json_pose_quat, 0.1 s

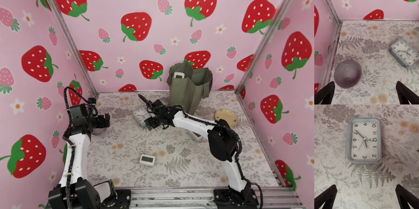R 391 95 117, 47 37 -80, 59 -81 -3, 95. L 339 377 229, 76 0 -65, 0 -100 0, 95. Camera -135 56 886, 65 2 -76, 0 -100 -2
{"right": {"position": [0.391, 0.095, 0.117], "rotation": [0.110, -0.904, -0.289, -0.296], "gripper": 0.095}, "left": {"position": [0.339, 0.377, 0.229], "rotation": [0.001, 0.909, 0.000, 0.417], "gripper": 0.095}}

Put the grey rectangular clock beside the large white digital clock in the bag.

{"right": {"position": [0.391, 0.102, 0.093], "rotation": [0.088, -0.909, -0.295, -0.280]}, "left": {"rotation": [0.001, 0.909, 0.001, 0.417]}}
